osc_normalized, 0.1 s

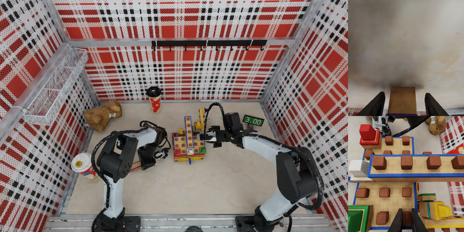R 366 -84 141, 31 74 -59, 84 7 53, 13. L 283 223 20, -14 37 -92, -94 -33 1, 53. Camera -122 57 899, 64 0 -77, -1 -100 -1

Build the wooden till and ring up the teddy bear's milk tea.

[0.000, 0.000, 0.000, 0.000, 0.000, 0.000, 1.00, 0.000, 0.000, 0.000, 0.000, 0.000, 0.000, -0.18]
